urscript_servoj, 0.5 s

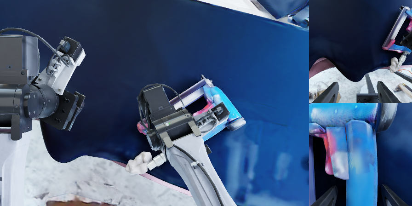R joints 51 125 112 -67 26 81, 343 82 105, 42 -16 -89, -52 -85 -9, 70. L joints 27 74 98 -89 13 25, 238 313 302, 46 0 -89, -1 -100 0, 60. Camera 39 19 1054, 33 17 -93, 46 -89 0
servoj([0.8947, 2.1734, 1.9469, -1.1775, 0.4553, 1.4167]) # right
rq_move(61) # right
servoj([0.4729, 1.2829, 1.7025, -1.5447, 0.2254, 0.4365]) # left
rq_move(89) # left

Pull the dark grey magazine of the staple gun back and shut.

servoj([0.8940, 2.1698, 1.9498, -1.1857, 0.4624, 1.4118]) # right
rq_move(62) # right
rq_move(88) # left
